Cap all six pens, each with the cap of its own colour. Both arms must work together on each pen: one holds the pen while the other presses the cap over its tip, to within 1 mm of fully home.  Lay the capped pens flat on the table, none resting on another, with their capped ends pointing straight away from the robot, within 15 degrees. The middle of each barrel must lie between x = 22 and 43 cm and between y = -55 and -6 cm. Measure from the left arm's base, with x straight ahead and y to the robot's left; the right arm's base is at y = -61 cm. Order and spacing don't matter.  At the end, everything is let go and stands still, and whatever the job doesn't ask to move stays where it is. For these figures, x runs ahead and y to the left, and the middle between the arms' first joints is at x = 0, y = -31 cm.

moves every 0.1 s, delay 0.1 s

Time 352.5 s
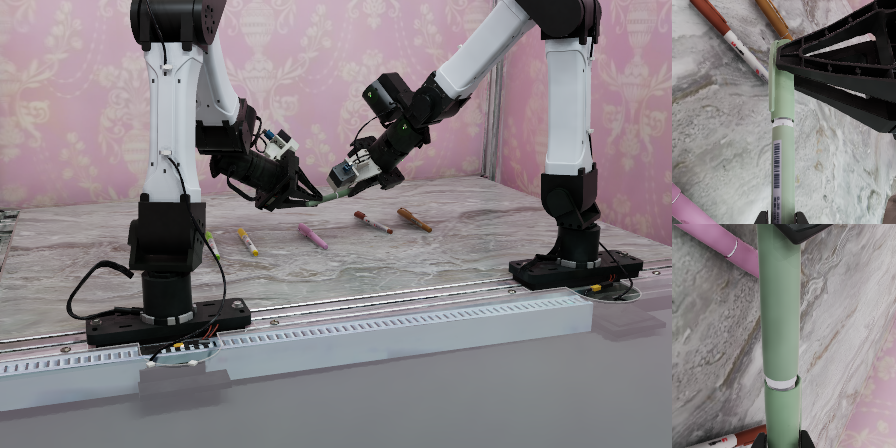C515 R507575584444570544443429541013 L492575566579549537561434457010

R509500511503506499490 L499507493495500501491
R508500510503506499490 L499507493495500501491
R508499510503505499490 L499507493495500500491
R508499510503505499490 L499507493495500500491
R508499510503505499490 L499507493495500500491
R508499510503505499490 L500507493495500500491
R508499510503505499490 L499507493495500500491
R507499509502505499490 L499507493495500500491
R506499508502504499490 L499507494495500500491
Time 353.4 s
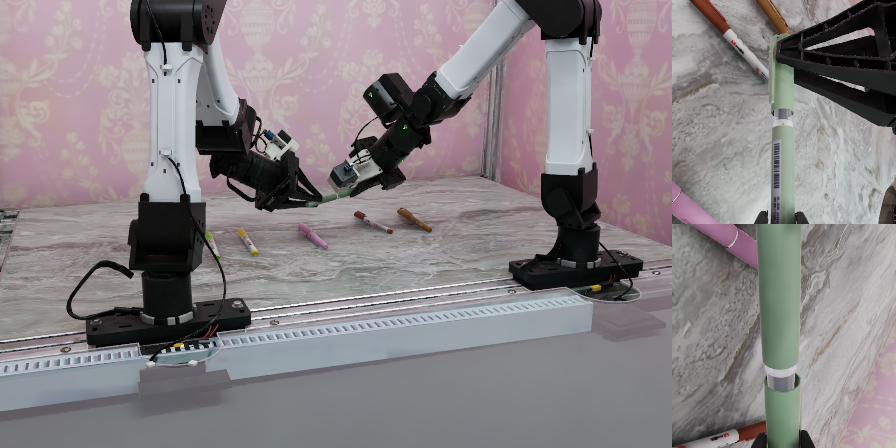C515 R507575584445571545443429542013 L492575566579549537561434456010

R504499506502503500490 L500506494495500500491
R503498505502503500490 L500506494495500500491
R502498504 L500506494495500500491
R502498504 L500506494495499500491
R502498504 L500506494495499500491
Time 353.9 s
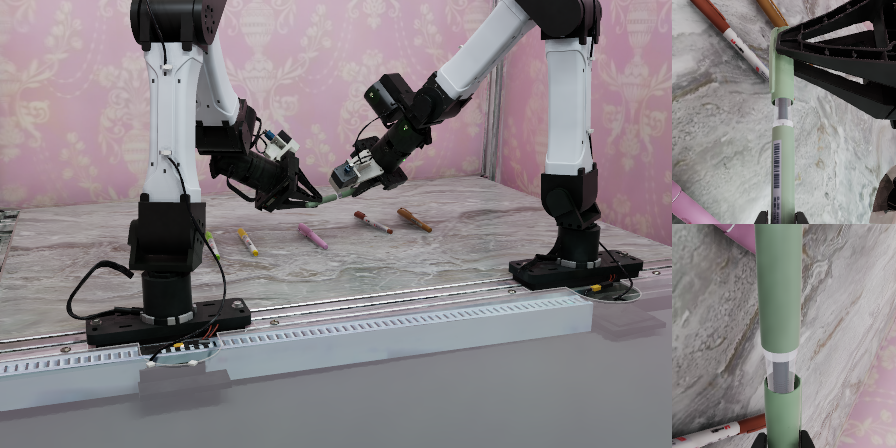C515 R508576585447571547443429542013 L492576566579549537561434456010

R501498503 L499506494495499500491
R501498503 L499506495495499500491
R498498501 L499505495495499500491
R498498500 L499505495495499500491
R498498500 L499505495495499500491
R498498500 L499505495495499500491
R498498500 L499505495495499500491
R498498500 L499505495495499500491
R498498500 L499505496495499500491
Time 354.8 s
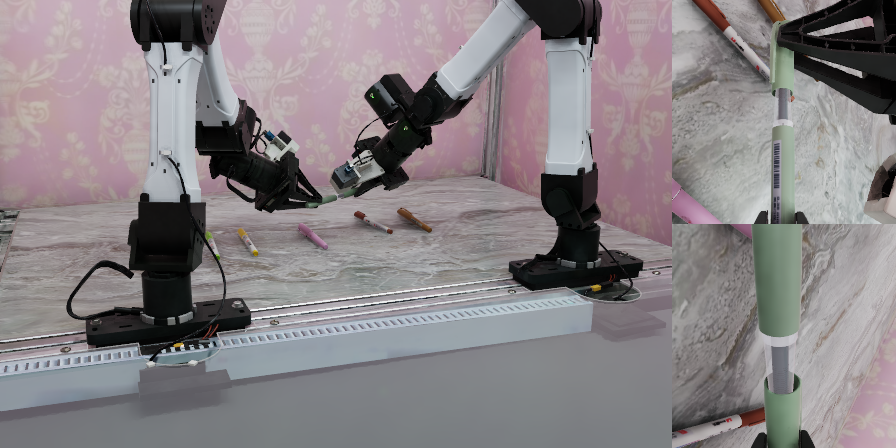C515 R509576586449571548443429543013 L492576565579549536561434457010

R497497500 L499505496496499500491
R497496501 L499504497496499500491
R497496501 L499504497497499500491
R497496501 L499504497497499501491
R494495498 L499502499498499501491
R492495495 L500500501500499501491
R489494491502498501490 L500498503501499501491
R487493490 L500496506503499500491
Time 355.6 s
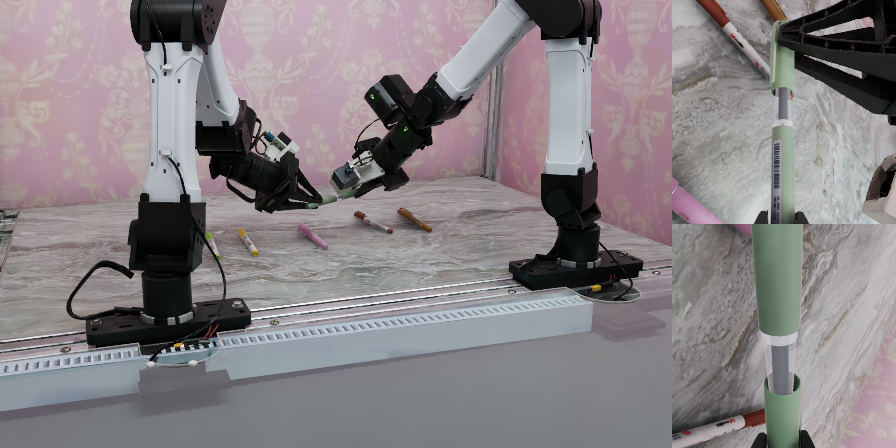C515 R509576586449571549443430543013 L492576565579549536561433457010

R484493486500496503490 L501492509505499500491
R478493479498492504490 L502488513508499500491
R474493473496488506490 L502484517510499500491
R470493468494485507490 L503480520512499500491
R468493465493483508490 L503478522514498500491
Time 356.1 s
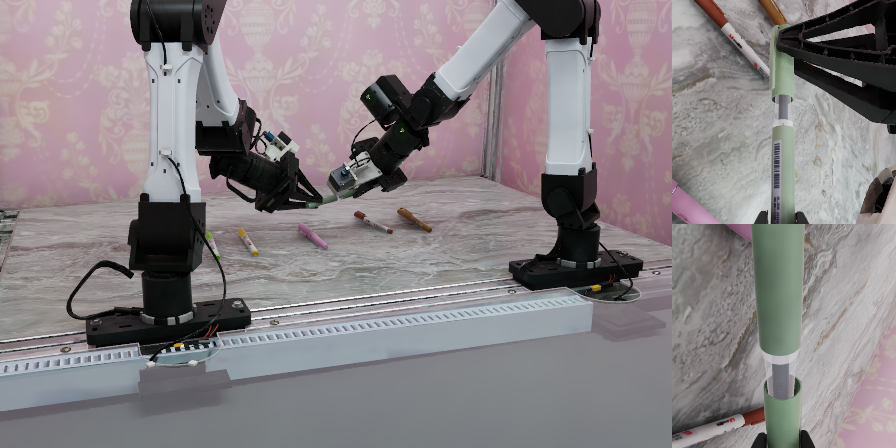C515 R508576584450570551443429542013 L493576565579549536561433458010

R474494471493485507490 L503478522515499501491
R474494469492483508490 L503476523517499501491
R472494467492482508490 L503475524518499501491
R471494464491481508490 L503473525519499501491
R469493462491480509490 L504471527520499501491
R467493459490479509490 L504470528521499501491
R466493457489478510490 L504468529522499501491
R466493456489478510490 L504468529522499501491
R466493456489478510490 L504468529522499501491
R466493457489478510490 L504468529522499501491
R466493457489478510490 L504468529522499501491
R466493457489478510490 L504468529522499501491
R466493457489478510490 L504468529522499501491
R466493457489478510490 L504468529522499501491
R466493457489478510490 L504468529522499501491
R466493456489478510490 L504468529522499501491
R466493456489478510490 L504468529522499501491
R466493457489478510490 L504468529522499501491
R466493457489478510490 L505468529522499501491
R466493456489478509490 L504468529522499501491
R466493456489478509490 L504468529522499501491
R466493456489478510490 L504468529522499501491
R463493451488475510490 L505464531524499501491
R461492446487473511490 L506461533526499501491
R459492443486472512490 L506459535527499501491
R458491440485471512490 L506457536528499501491
R458491440486471512490 L506457536528499501491
R458491441486471512490 L506457535528499501491
R458492441486471512490 L506457536528499501491
R458492441486471512490 L506458535528499501491
R458492441485471512490 L506458535527499501491
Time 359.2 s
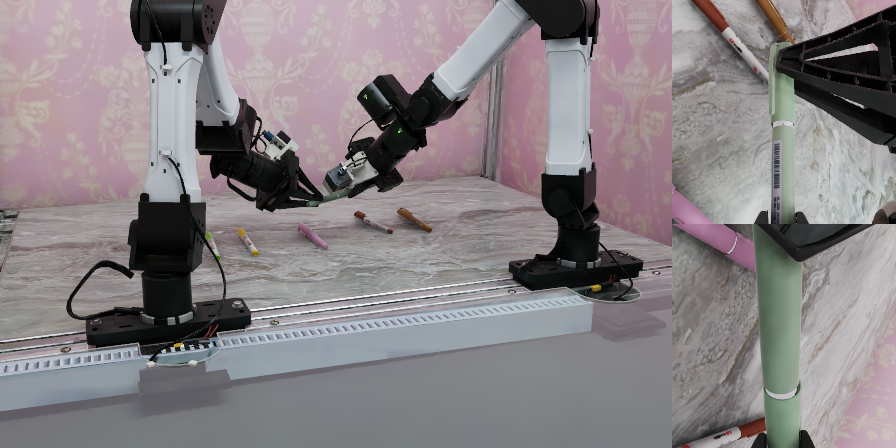C515 R506575583448570550444429541013 L493575566579548537561432459010

R458492439485470512490 L506456536528499501491
R458491439485470512490 L506456536528499501491
R458492439485470512490 L506456536528499501491
R458492439485470512490 L506456536528499501491
R458492439485470512490 L506456536528499501491
R458492439485470512490 L506456536528499501491
R458492439485470512490 L506456536528499501491
R458492439485470512490 L506456536528499501491
R458492439485470512490 L506456536528499501491
R458492439485470512490 L506456536528499501491
R458492439485470512490 L506456536528499501491
R458492439485470512490 L507456536528499501491
R458492439485470512490 L506456536528499501491
R458492439485470512490 L506456536528499501491
R500500500500500500490 L500500500500500500491
hold
R498500497
R496500496
R499500498500499500490 L500501499500500500491
R501500501500500499490 L500502498499500500491
L500503497
R502500502501501499490 L500504496498501500491
R504500504502503498490 L499505495497501501491
R506500507502504498490 L499507493496501501491
R508500509503505497490 L499508492495501501491
R509500510503505497490 L499508491495501500491
R509500509503505497490 L499508491495501500491
R509500509503505497490 L499508491495501501491
R509500509503505497490 L500508491495501501491
R509500509503505497490 L500508491495501501491
R509500509503505497490 L499508491495501501491
R509500509503505497490 L499508492495501501491
R508500509503504498490 L499508491495501501491
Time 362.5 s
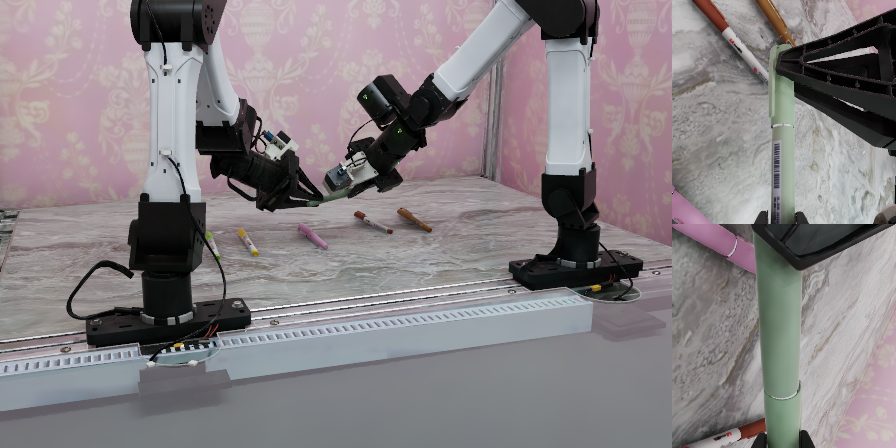C515 R506575582448570550444428541013 L493575566579548537560432459010

R508500509502504498490 L499508491495501500491
R508500508502504498525 L499508491495501500491
R508500508502504498525 L499508491495501500491
R507500508502504498519 L500508491495501501491
R496502493498496500500 L500502497
R489504486496492501500 L501498501
R487504483495490501500 L501496503504501500491
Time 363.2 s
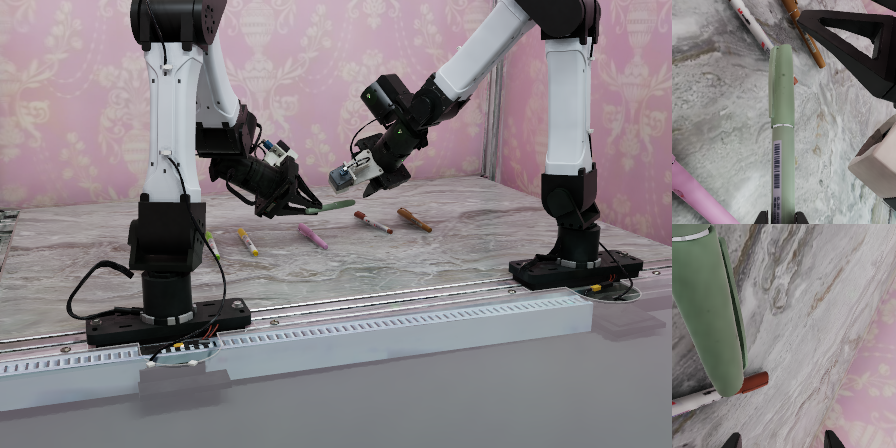C515 R512574590459567561447427544036 L492578562579552533561429465010

R495498482494489502500 L501496504504501500491
R503492481494489502500 L501495504504501500491
R511486478493490501500 L500495504504501500491
R517487477491491499500 L501495504504501500491
R515497476486495497500 L500495504506499501491
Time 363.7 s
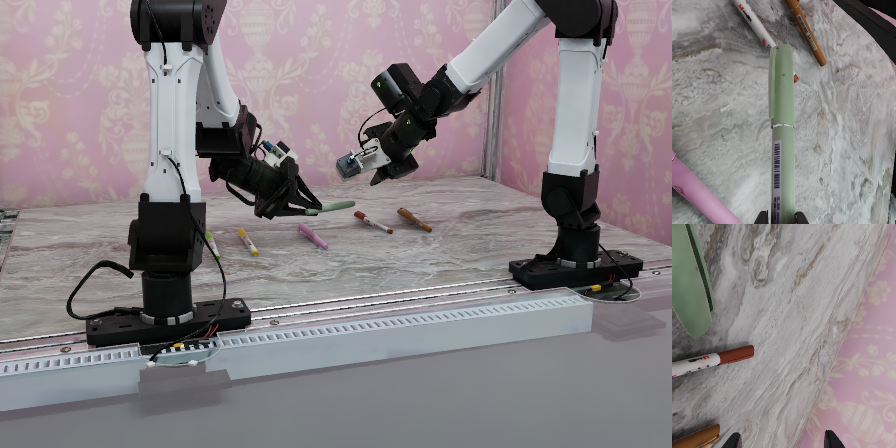C515 R517567591459564565451424543036 L492578562579552532561429466010

R513508476482500495500 L499494503507497502491
R511514477479504495500 L495493502510490507491
R509508481479507497500 L493488503514485511491
R509503483479509500500 L492484506518481514491
R510503483479510501500 L490483510519479515491
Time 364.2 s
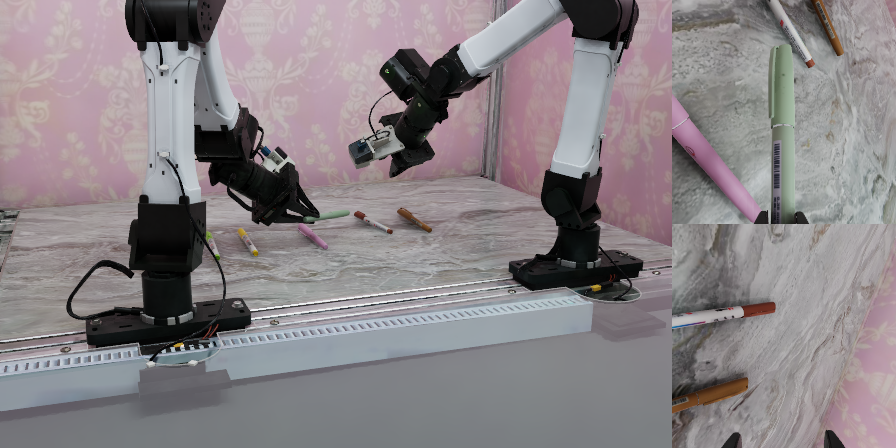C515 R525564590470571563456431557036 L491580557572557538568433470010

R511505482479511502500 L487486513518477516491
R512506481478511502500 L484487514517475517491
R511506482478512504500 L483487513516475517491
R511506482478512505500 L482486513515474518491
R510507481478512506500 L481486512514474518491
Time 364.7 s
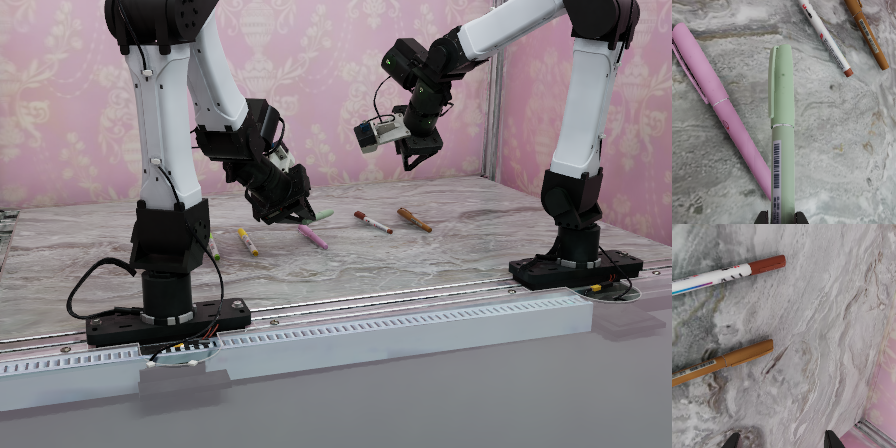C515 R533562591482579559474438574036 L489580554549565558586453480010

R509508480478512506500 L480487511514473518491
R508508480478512508500 L477491508511473519491
R507509479478513509500 L476493505510472519491
R506510479478513511500 L475493504508472520491
R505510478478513512500 L475493504508472520491
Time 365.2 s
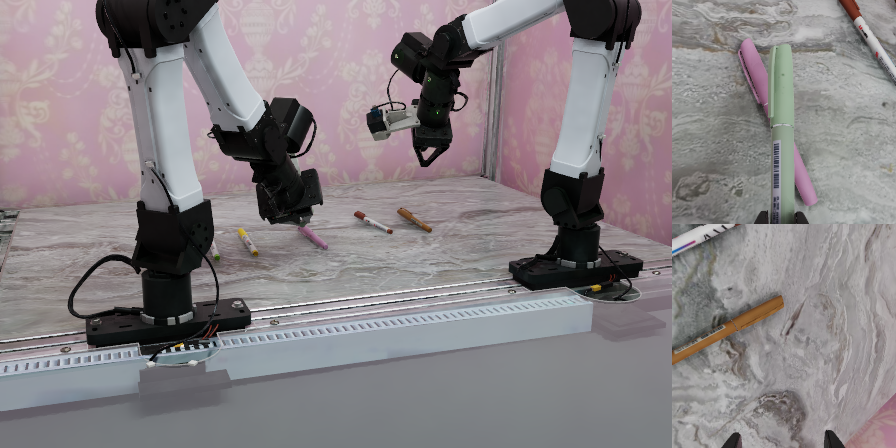C515 R542561592492584554500446584036 L486581552519567572597475499010

R504509479479513514500 L474501510507472520491
R503508479479513515500 L473510515507472520491
R501507479481513516500 L474519522506476516491
R500505480482513517500 L477523526507481513491
R493503479484506515500 L485509524508487507491
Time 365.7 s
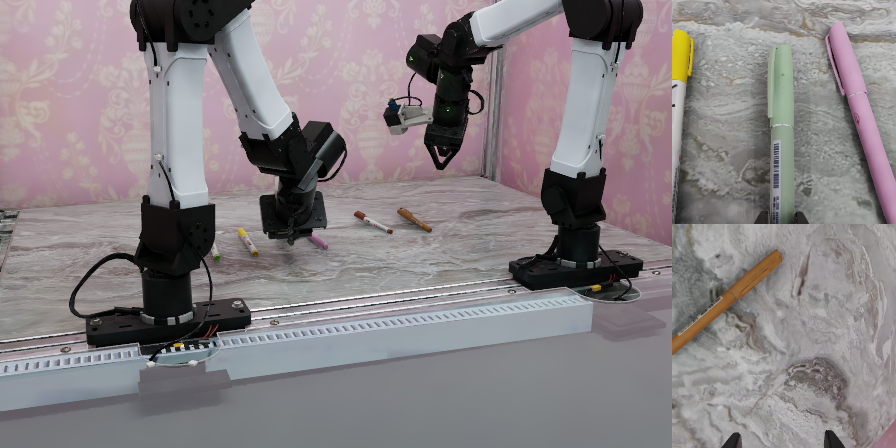C515 R551563593497589546529457585036 L480589552484568572597498523010

R494504480485507516500 L491501522509492503491
R495505479485508517500 L491501517506495502491
R499506480485512518500 L492501514505496502491
R501509479485513519500 L494500511504497503491
R501514477485513519500 L495500507502498504491
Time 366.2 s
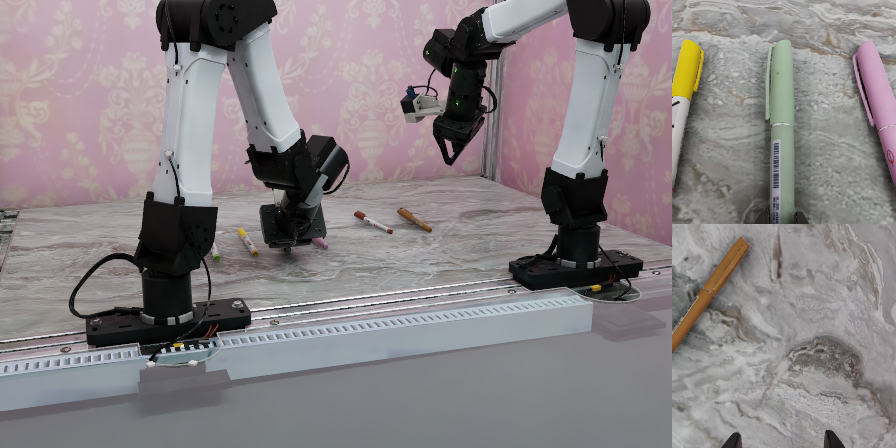C515 R557561594494589545554464577036 L478592557478564574595498530010

R501516477485513520500 L495500506502498504491
R498514479488514521500 L495500506502498504491
R496512482490514522500 L495500506502498504491
R495511484492514522500 L495500506501498504491
R493511486493512521500 L495500505501498504491
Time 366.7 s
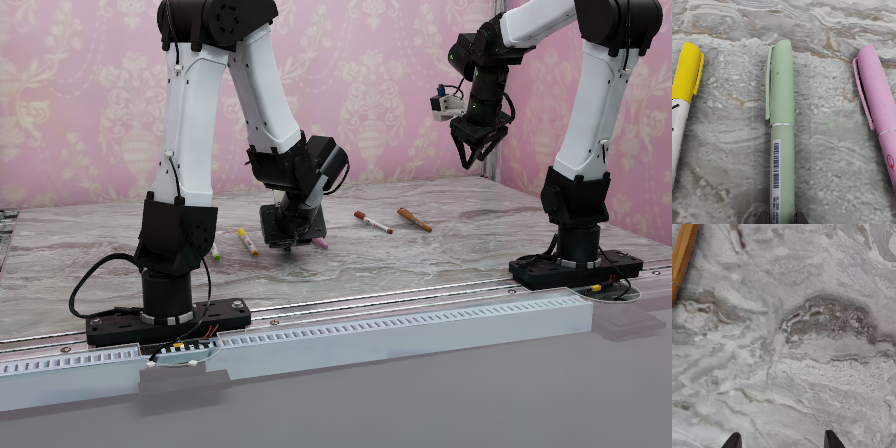C515 R566563592494589544578476558036 L478592557478563574595498530010

R489510487493508519500 L495500505501498504491
R486509488493505518500 L495500505501498504491
R485509488494503517500 L495500505501498504491
R485509488494502516500 L495500505501498504491
R486509487495502516500 L495500505501498503491
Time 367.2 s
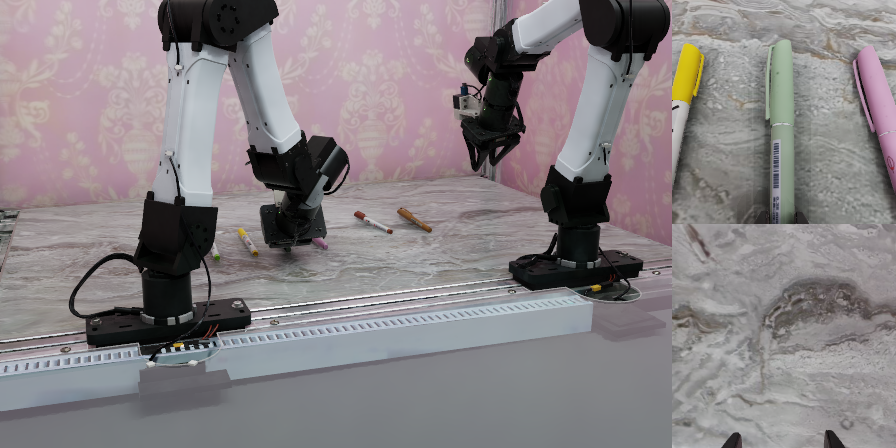C515 R571565592493588548591486540036 L478592558477563575595498530010

R483507488494499514500 L496500503501499503491
R482508488494498513500 L496500502
R482508489495498513500 L497500501
R481508489494496512500 L497500500
R481507488494494511500 L497500500
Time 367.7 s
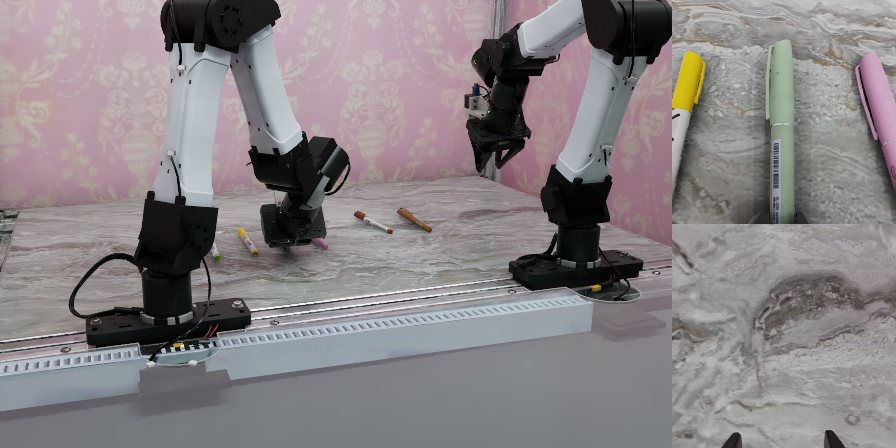C515 R573566592493586551595490529036 L478592559476562575595500531010

R478506489494492510500 L497500500
R478506488494491510500 L497500500
R478507488493490509500 L497500500
R478507487493490509500 L497500500
R478507487493490509500 L497500500
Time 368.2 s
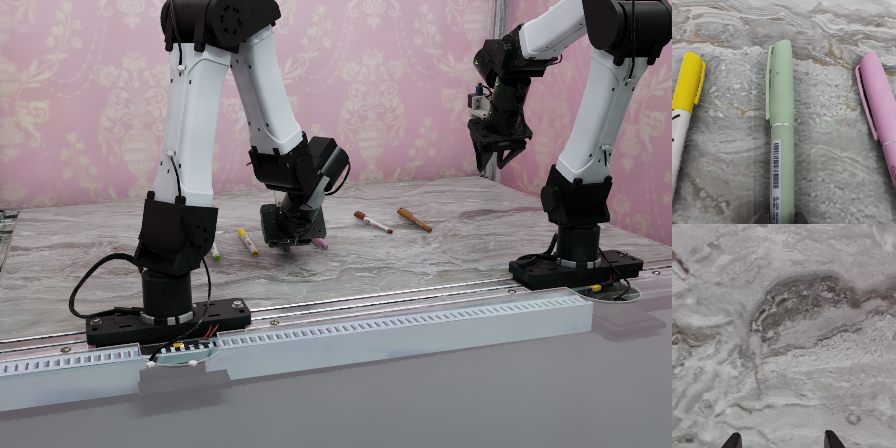C515 R574566592493585552596492527036 L478592559476562575595500531010

R478507487493490509500
R478507487493490509500
R478507487493490509500
R480507488493490508500
R483507489494492507500
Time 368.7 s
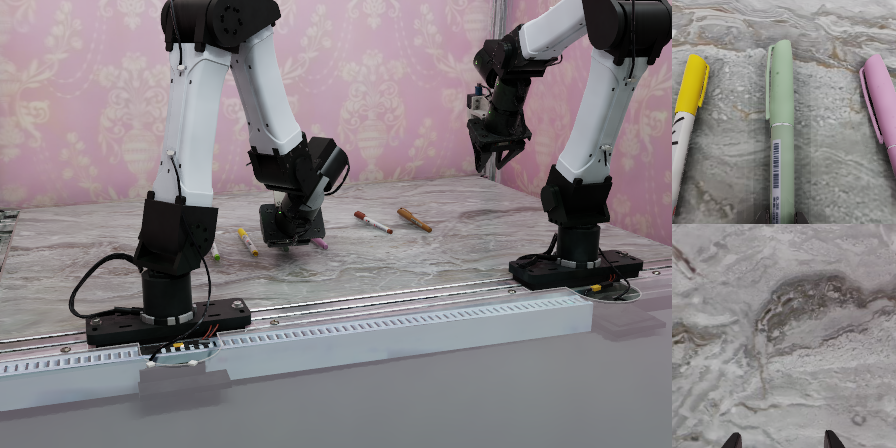C515 R573566592491586551596494528036 L477592559475561575595501531010

R486506490494493505500
R488506491495494505500
R489505492495494504500
R489505492495494504500
R489505492496494504500
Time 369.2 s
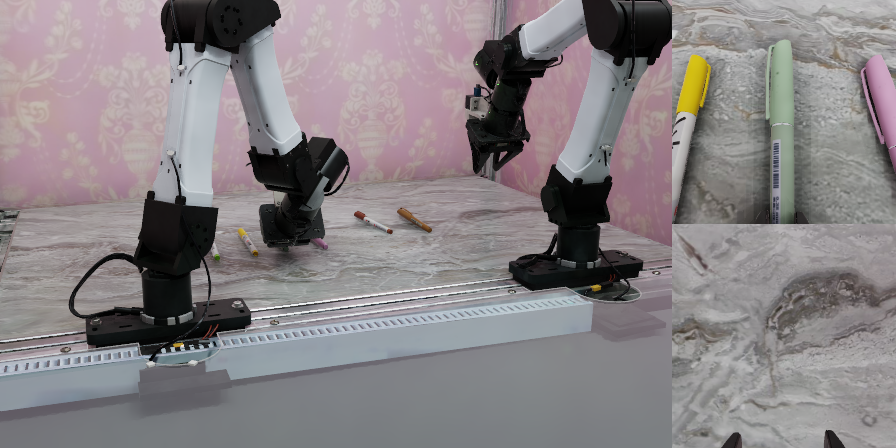C515 R572566591488586550595496530036 L477592559475561575595501531010

R489505492496495504500
R489504493496495504500
R489503493496495504500
R489503493496494504500
R489503493496494504500
R489503493496495504500
R489503493496495504500
R489503493496495504500
R489503493496495504500 L501500500499500500519
R489503493496495504500 L501500500499500500519
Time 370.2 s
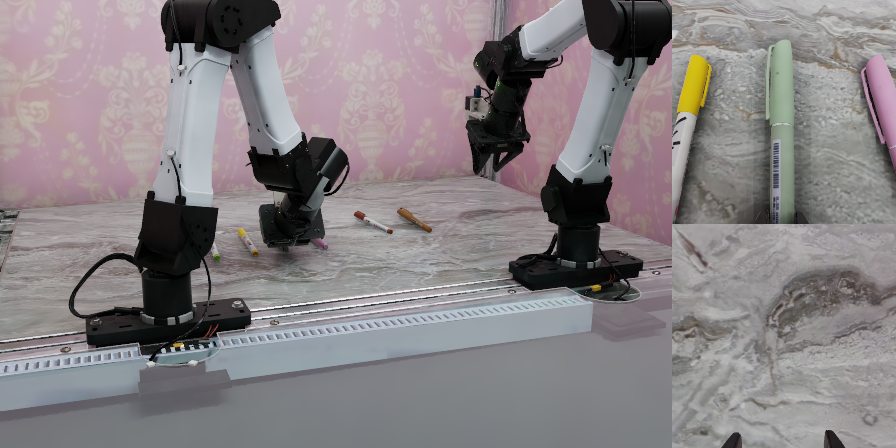C515 R572567591488586549595496530036 L477592559475561575595501531011

R490503494496495504500 L501500500500500500515
R493502496497496503500 L502500500
R495501498498497501500 L502500500
R497501499 L503500500
R498501500 L503493498
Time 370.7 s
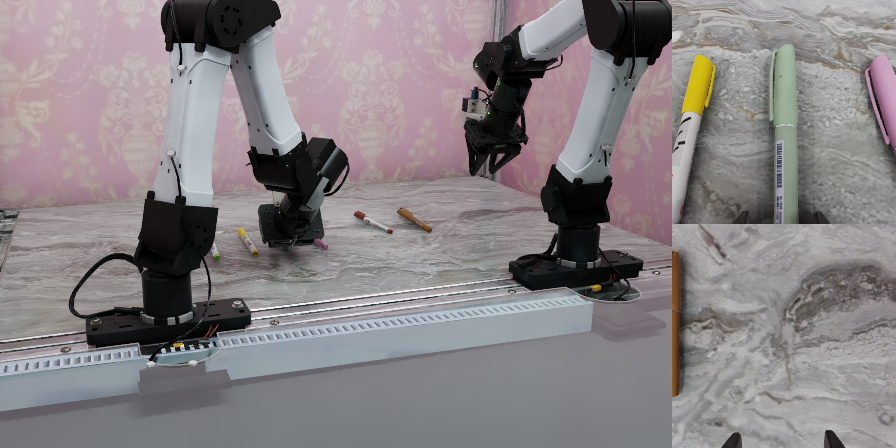C515 R570567590484587546594500533036 L476592559474561575595501532027

R498500501 L504485497
L505471493
R498500501 L506457492
R498500501 L508460496502500497500
R498500501 L502461497501500497500
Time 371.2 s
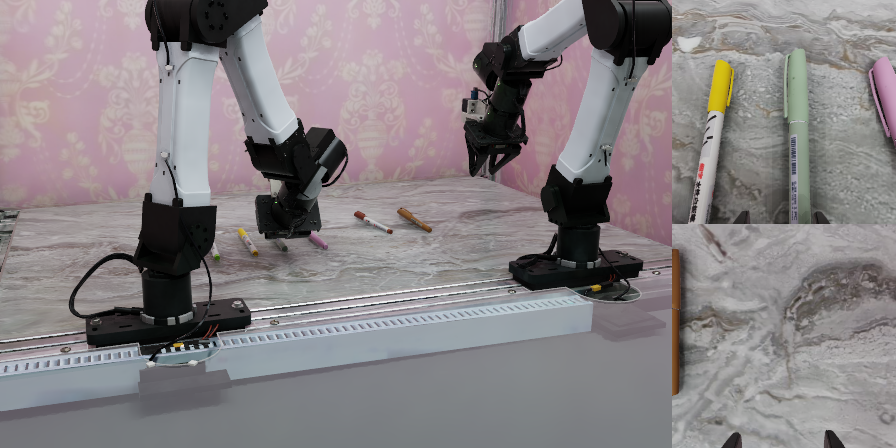C515 R570567589484587546594500533036 L476586556473562574595503532027

R498499501 L495464495499499497500
R498499501 L482465492497500496500
R498499501 L475465493496500495500
R498499501 L469470494494501494500
R499499501 L469479491491503495500
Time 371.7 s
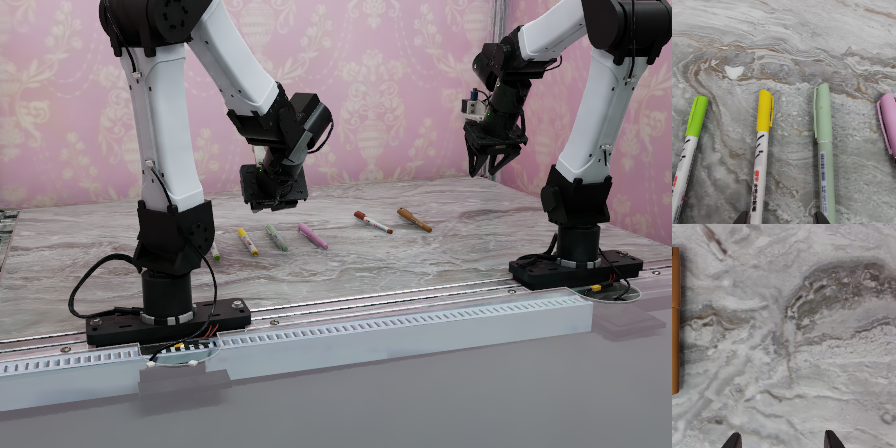C515 R569568589484588545594500534036 L468574553472564572594502535027

R499499501 L470484489489505495500
R499499501 L473486489490506495500
R499499502 L474486489490507495500
R499499502 L474485490491507494500
R499498502 L476484493492507494500
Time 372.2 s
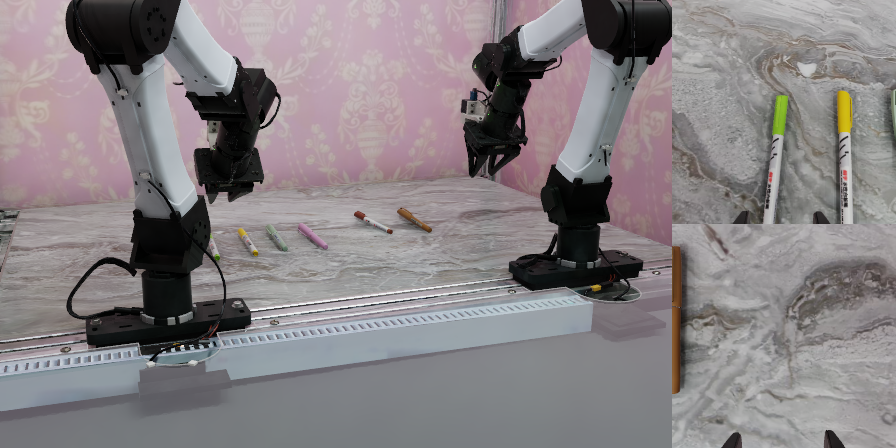C515 R569568589483588545594500534036 L451570548472574561593504538027

R499498502 L476483495494507493500
R499497502 L476483496495508493500
R499497502 L478484497496508493500
R499497502 L481484499497509494500
R499497502 L486484502499509494500
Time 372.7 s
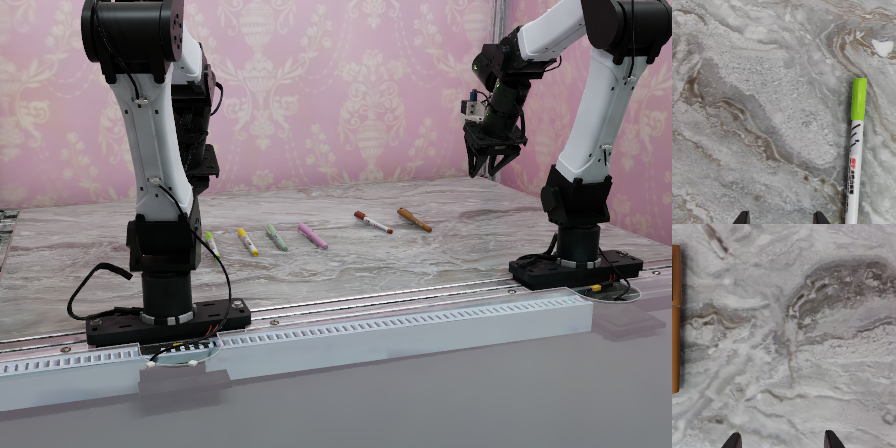C515 R569568589483588545594500534036 L435570542475583549592505539027

R499497502 L488485504500508495500
R499497502 L491486506501508495500
R499497502 L494486508501507496500
R499497502 L496486509502506496500
R500498501 L500486510504506497500
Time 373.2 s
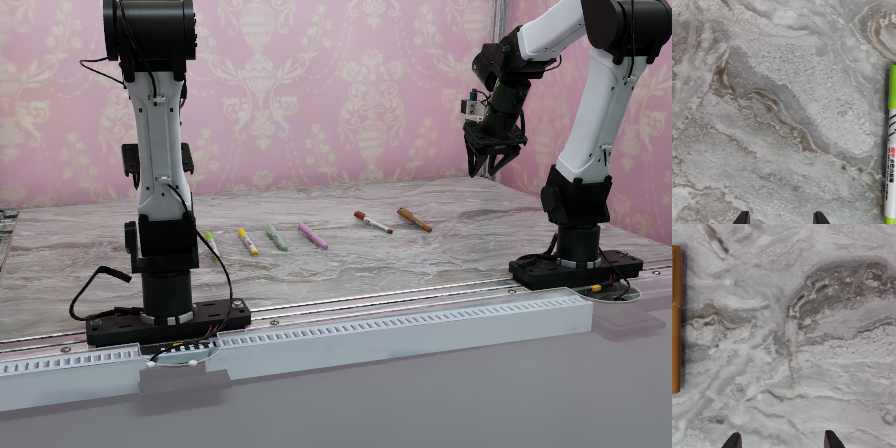C515 R569568589483588545594500534036 L427570540480588544593503536027

L499486510504505497500
L499486510505504498500
L496486511504503498500
L496486511505503498500
L496486512505503498500
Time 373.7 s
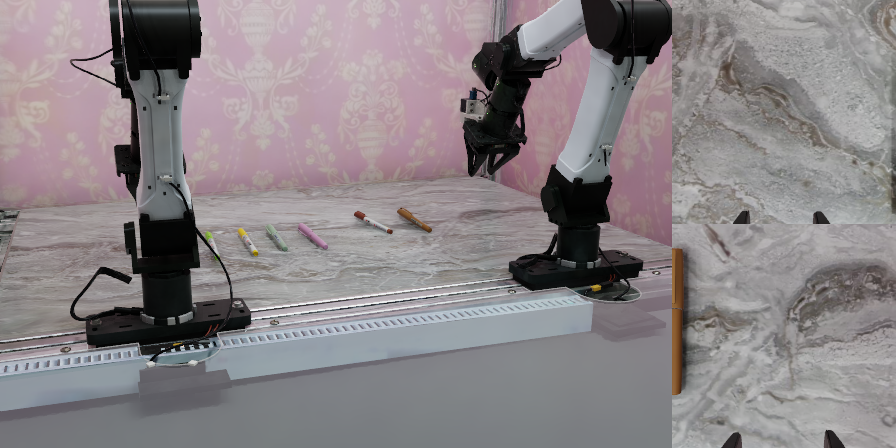C515 R569567590483588545594500535036 L425570538482589542594503535027

L499485512505504498500
L502484513506504498500
L503484513506503498500
L503484513506503498500
L502484513506502498500
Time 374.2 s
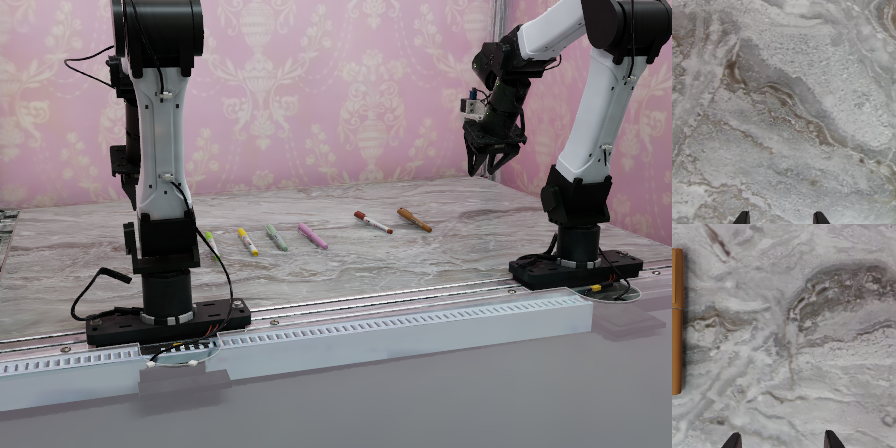C515 R569567590483588545594500535036 L424570538483590541594503534027

L502484513507502498500
L502484513507502498500
L502485513507502499500
L502485513507502499500
L502485513507502499500
L502485513507502499500
L502485513507502499500
L502485513507502499500
L502485513506502499500
L501487511506502500500
